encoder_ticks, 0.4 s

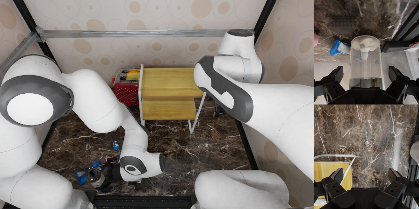R joints 1 -41 1 -152 0 110 44, 329 -299 323, -1 -2 -100, -100 -4 1, 85. L joints -17 20 -47 -155 31 103 -52, 114 199 73, -2 87 -50, -100 -2 1, 85. Camera -137 -69 892, 64 1 -77, 2 -100 0
2057,1583,2061,323,2047,3301,2551,85,1849,2273,1518,287,2398,3221,1458,85

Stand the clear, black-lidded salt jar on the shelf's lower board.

2057,1583,2061,323,2047,3301,2551,85,1855,2285,1552,250,2444,3265,1438,85
